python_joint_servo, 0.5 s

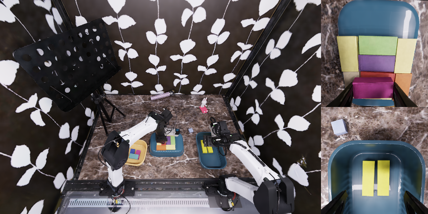R joints 9 66 45 -47 2 9, 248 -270 95, 36 2 -93, 0 -100 -3, 85. L joints -41 105 87 -62 7 48, 270 39 103, 2 -20 -98, -100 -1 -2, 61. Camera -101 71 899, 62 -2 -78, -1 -100 2
right.servo_j([0.160, 1.152, 0.780, -0.825, 0.037, 0.152])
right.gripper.move(0.085)
left.servo_j([-0.712, 1.825, 1.512, -1.083, 0.121, 0.838])
left.gripper.move(0.061)

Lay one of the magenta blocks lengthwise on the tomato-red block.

left.servo_j([-0.718, 1.798, 1.493, -1.075, 0.140, 0.830])
left.gripper.move(0.051)
